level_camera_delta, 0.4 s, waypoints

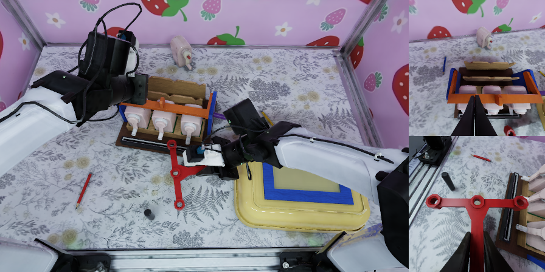R 6 611 229, -72 69 -8, -17 -6 98, 20. L -155 499 409, 13 71 69, 99 -2 -16, 0. Camera 696, 2 88 47, 100 -3 0

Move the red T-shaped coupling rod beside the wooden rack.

R490534494496459497480 L499500501500500500500
